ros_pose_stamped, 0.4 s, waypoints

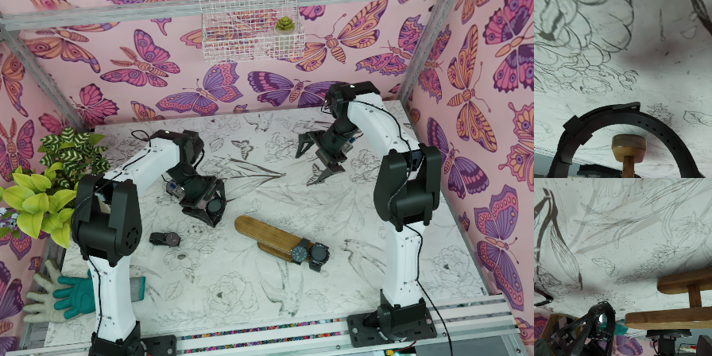R 389 -164 146, -14 52 -84, -89 -44 -13, 89. L 324 98 72, -33 -41 -85, 84 -54 -7, 70. Camera -87 -17 865, 54 -4 -84, -10 -99 -2
right_pose: {position: {x: 0.3889, y: -0.1636, z: 0.1461}, orientation: {x: -0.825, y: 0.490, z: 0.201, w: 0.197}}
right_gripper: {position: 0.0887}
left_pose: {position: {x: 0.3239, y: 0.0978, z: 0.0721}, orientation: {x: 0.840, y: 0.469, z: -0.255, w: 0.100}}
left_gripper: {position: 0.0699}

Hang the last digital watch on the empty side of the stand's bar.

right_pose: {position: {x: 0.3879, y: -0.1644, z: 0.1451}, orientation: {x: -0.823, y: 0.492, z: 0.204, w: 0.198}}
right_gripper: {position: 0.0895}
left_pose: {position: {x: 0.3141, y: 0.0807, z: 0.0801}, orientation: {x: 0.824, y: 0.476, z: -0.284, w: 0.113}}
left_gripper: {position: 0.0647}
